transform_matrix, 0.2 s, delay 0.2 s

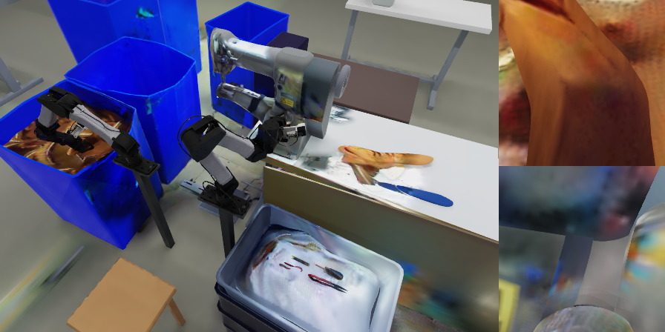R 342 -339 213, 100 -1 -1, -2 -31 -95, 52. L 47 645 -99, 63 -4 -77, -13 -99 -6, 92. Camera -596 -645 1021, 59 30 -75, 45 -89 0
right matrix: -0.002 -0.015 1.000 0.342 -0.951 -0.309 -0.007 -0.339 0.309 -0.951 -0.014 0.213; gripper: 0.052
left matrix: 0.762 -0.133 0.634 0.047 -0.141 -0.989 -0.037 0.645 0.632 -0.061 -0.773 -0.099; gripper: 0.092

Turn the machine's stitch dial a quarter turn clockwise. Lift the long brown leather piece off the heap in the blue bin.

right matrix: -0.001 -0.019 1.000 0.341 -0.953 -0.302 -0.006 -0.338 0.302 -0.953 -0.018 0.213; gripper: 0.080
left matrix: 0.765 -0.131 0.631 0.047 -0.142 -0.989 -0.033 0.644 0.628 -0.064 -0.775 -0.100; gripper: 0.025
